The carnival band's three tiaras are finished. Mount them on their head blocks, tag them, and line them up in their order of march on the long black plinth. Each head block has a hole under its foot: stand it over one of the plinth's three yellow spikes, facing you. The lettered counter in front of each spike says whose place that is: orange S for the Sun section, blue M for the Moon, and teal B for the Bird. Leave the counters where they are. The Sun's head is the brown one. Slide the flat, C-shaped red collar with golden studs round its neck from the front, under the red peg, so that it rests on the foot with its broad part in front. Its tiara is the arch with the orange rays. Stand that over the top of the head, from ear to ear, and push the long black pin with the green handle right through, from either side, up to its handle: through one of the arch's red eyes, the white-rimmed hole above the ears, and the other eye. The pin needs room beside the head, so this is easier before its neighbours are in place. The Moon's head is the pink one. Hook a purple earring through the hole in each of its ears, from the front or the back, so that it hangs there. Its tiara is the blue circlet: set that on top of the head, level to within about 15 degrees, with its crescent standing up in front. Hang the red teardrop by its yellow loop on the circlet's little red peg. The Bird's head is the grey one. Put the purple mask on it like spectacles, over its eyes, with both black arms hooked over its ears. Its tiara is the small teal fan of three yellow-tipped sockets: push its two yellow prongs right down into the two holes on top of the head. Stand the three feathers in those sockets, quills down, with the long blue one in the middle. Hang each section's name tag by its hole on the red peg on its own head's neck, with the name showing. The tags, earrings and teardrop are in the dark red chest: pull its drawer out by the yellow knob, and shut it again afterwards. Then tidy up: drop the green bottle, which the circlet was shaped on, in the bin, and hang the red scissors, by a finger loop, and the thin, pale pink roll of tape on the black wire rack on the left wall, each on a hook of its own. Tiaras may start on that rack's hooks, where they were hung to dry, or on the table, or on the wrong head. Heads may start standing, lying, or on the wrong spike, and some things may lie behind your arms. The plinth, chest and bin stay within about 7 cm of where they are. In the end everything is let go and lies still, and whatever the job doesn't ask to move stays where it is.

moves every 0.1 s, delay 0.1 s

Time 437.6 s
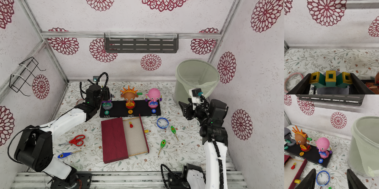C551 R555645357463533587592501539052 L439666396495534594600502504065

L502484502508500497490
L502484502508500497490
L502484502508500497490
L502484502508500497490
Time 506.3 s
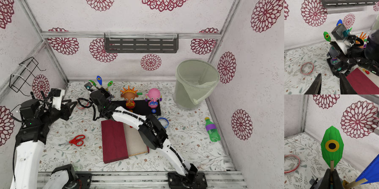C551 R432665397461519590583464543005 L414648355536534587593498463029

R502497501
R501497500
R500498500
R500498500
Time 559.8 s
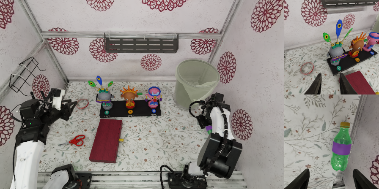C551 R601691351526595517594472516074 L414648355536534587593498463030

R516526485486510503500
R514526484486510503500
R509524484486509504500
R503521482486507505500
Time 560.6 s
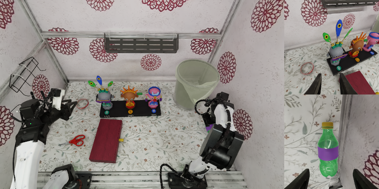C551 R612695353531594513595468505074 L414648355536534587593498463030

R497525479486505507500
R497524479486505507500
R494522479486504507500
R491521479486504507500
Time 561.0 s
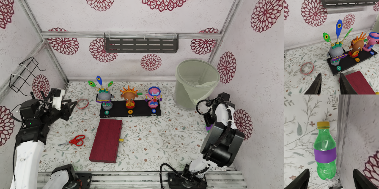C551 R614697354531594512595468503074 L414648355536534587593498463030

R490520478486503507500
R489520478486503507500
R489520478486502507500
R489520478486502507500
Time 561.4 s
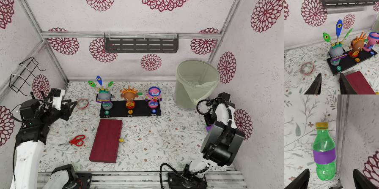C551 R614697354531594511595468502074 L414648355536534587593498463030

R488518478487502507500
R489512479489501506500
R490507483491501505500
R492505486493500504500
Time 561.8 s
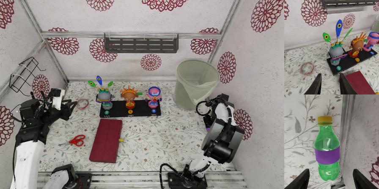C551 R613701351528596503596472503074 L414648355536534587593498463030

R494504490495500503500
R496502494497500501500
R498501497
hold
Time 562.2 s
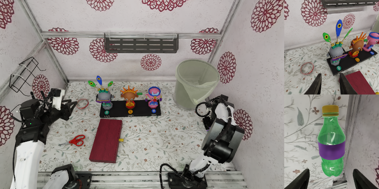C551 R612702348526597499597474503074 L414648355536534587593498463030

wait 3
R501501502501496500500
R502502503501493501500
R502502504501493501500
R501501504502494501500
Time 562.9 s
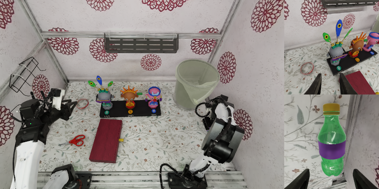C551 R612702348526597499596474506074 L414648355536534587593498463030

R500501504502496501500
R500501504502497501500
R499501503502498501500
R499501503
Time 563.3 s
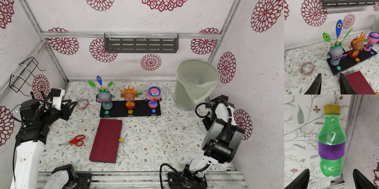C551 R612702349526597500596474508074 L414648355536534587593498463030

R499501503
hold
hold
hold
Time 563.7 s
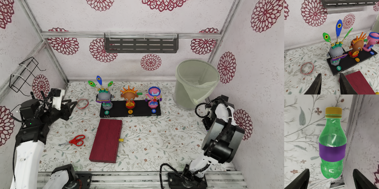C551 R612702349525597501596475509074 L414648355536534587593498463030

hold
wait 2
R506510501501500499507
R510519503502500498507
R512522505502501498505
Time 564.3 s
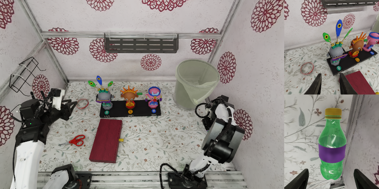C551 R613704349525597502596475509080 L414648355536534587593498463030

R511522506
R509519507
R507517504
R506515503
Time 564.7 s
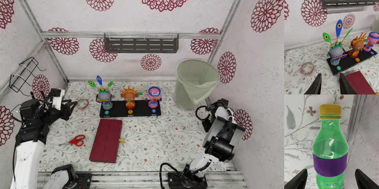C551 R615710349526596503596474508081 L414648355536534587593498463030

R505513502499500499500
R503513501
R503512500498500500500
R502512499
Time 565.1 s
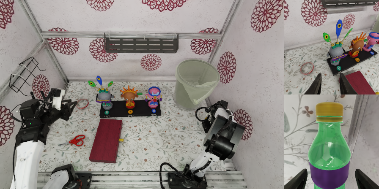C551 R616714350526596503596474508081 L414648355536534587593498463030

R502511499
R502509499
R502506499
R502504500
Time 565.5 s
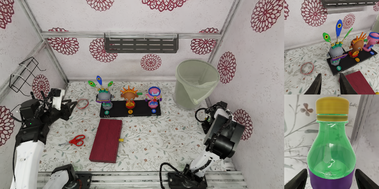C551 R616715350526597502596474508081 L414648355536534587593498463030

R501504499
R501504499498500501465
R501504499498500501465
R501503499498500501481
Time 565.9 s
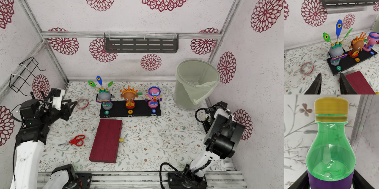C551 R616716350526597502596474508057 L414648355536534587593498463030

R501502499499500500491
R500502499499500500491
R500502499499500500491
R500502499
R500502499
R500502498
R500502498
R500502498
R500502498
R500502498
R500502499
R499502499
R499501499
R500501498
R500501499
R499501499
R497489495498500502490
R495476492496500503490
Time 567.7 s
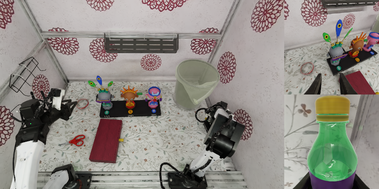C551 R616716350526597502596474508056 L414648355536534587593498463030

R492461493499500503490
R491447498503500501490
R487433501511499500490
R482421503517499499490
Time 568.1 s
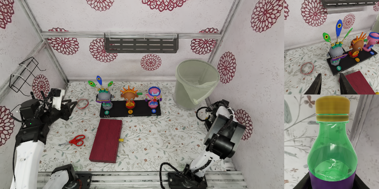C551 R615708347523597498597477509056 L414648355536534587593498463030

R478417507521499500490
R475417511523499500490
R472421517525500501490
R469423520526500501490
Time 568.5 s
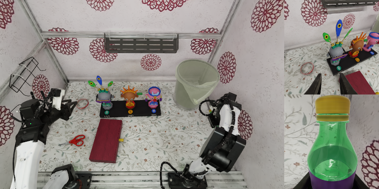C551 R611685349526595516596473505056 L414648355536534587593498463030

R468423526528499501490
R469422531530500501490
R470422536531499501490
R470422539532499501490
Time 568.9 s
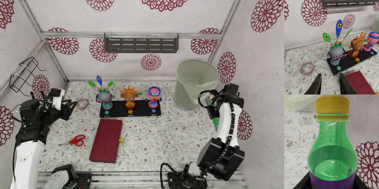C551 R604667357526589536596471500056 L414648355536534587593498463030

R471422542532499501490
R478438530526500501490
R480435534528500500490
R482434540530500500490
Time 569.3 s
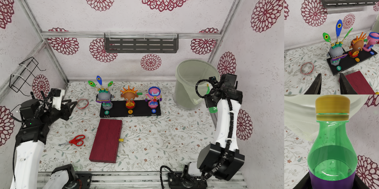C551 R598653366526582551596472496056 L414648355536534587593498463030

R479423550534499499490
R485434541529499499490
R486433542530500499490
R485431546532499500490
